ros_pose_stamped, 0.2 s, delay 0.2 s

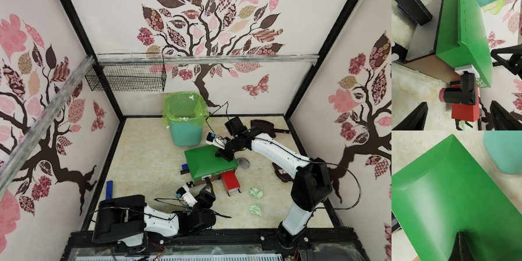R 336 -42 158, 15 52 -84, 94 -34 -5, 0. L 185 22 98, 90 -32 -29, 13 -45 88, 79. Camera -124 62 889, 64 0 -76, -2 -100 -1
right_pose: {position: {x: 0.3358, y: -0.0422, z: 0.1580}, orientation: {x: -0.790, y: -0.543, z: -0.219, w: 0.180}}
right_gripper: {position: 0.0000}
left_pose: {position: {x: 0.1854, y: 0.0217, z: 0.0983}, orientation: {x: 0.733, y: 0.330, z: 0.432, w: 0.409}}
left_gripper: {position: 0.0790}

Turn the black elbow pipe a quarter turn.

right_pose: {position: {x: 0.3378, y: -0.0475, z: 0.1314}, orientation: {x: -0.806, y: -0.537, z: -0.193, w: 0.160}}
left_pose: {position: {x: 0.1990, y: 0.0076, z: 0.0893}, orientation: {x: 0.739, y: 0.320, z: 0.425, w: 0.414}}
left_gripper: {position: 0.0798}
